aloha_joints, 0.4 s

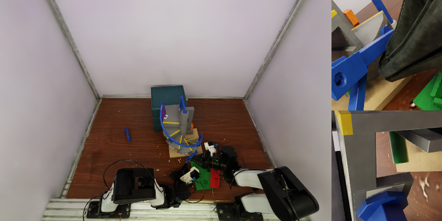R joints 16 78 9 38 -48 67, 231 -107 73, 34 87 -34, -13 -32 -94, 0. L joints -84 117 37 62 -59 15, 192 -65 61, 91 -37 -18, -40 -76 -51, 0. Camera -110 35 874, 64 1 -77, 2 -100 0
[-1.468, 2.040, 0.651, 1.079, -1.038, 0.263, 0.00, 0.274, 1.361, 0.165, 0.660, -0.841, 1.163, 0.00]

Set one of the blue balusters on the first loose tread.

[-1.462, 2.076, 0.671, 1.100, -1.040, 0.263, 0.00, 0.274, 1.361, 0.165, 0.660, -0.841, 1.163, 0.00]
